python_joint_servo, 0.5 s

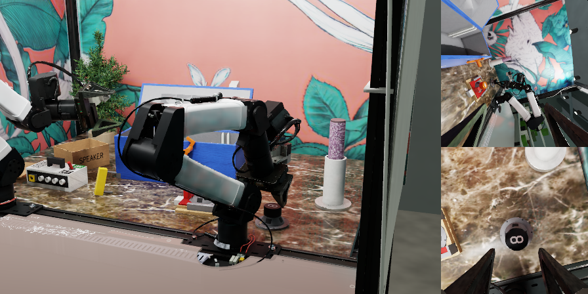R joints -23 29 28 -60 -3 -6, 135 -346 68, 40 -11 -91, -26 -96 0, 68. L joints -19 59 15 52 61 -81, 209 98 232, 24 -97 6, -28 -1 96, 91. Camera -973 -642 518, 90 34 -27, 35 -94 0
right.servo_j([-0.396, 0.514, 0.483, -1.055, -0.044, -0.103])
right.gripper.move(0.068)
left.servo_j([-0.325, 1.023, 0.262, 0.899, 1.058, -1.405])
left.gripper.move(0.091)

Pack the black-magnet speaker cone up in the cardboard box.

right.servo_j([-0.369, 0.566, 0.404, -0.912, -0.031, -0.077])
left.gripper.move(0.093)
